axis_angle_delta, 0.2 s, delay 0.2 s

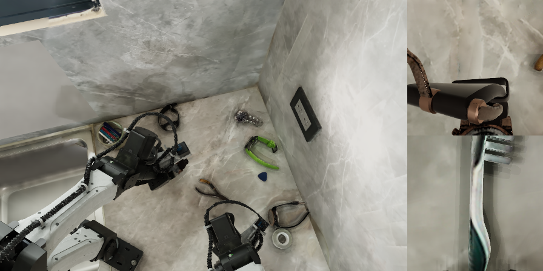R 149 -92 14, 15 -6 -99, -29 -96 1, 37. L 269 170 66, 44 -32 -84, -60 -80 -1, 48. Camera 109 -14 864, 34 17 -93, 45 -89 0

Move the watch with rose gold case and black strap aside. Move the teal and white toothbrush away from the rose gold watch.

right position: 0.8 -2.3 7.3; rotation: -0.10 -0.40 0.91 2.9; gripper: 3.8
left position: -6.2 -6.3 -0.3; rotation: 0.03 0.03 -1.00 3.7; gripper: 4.3
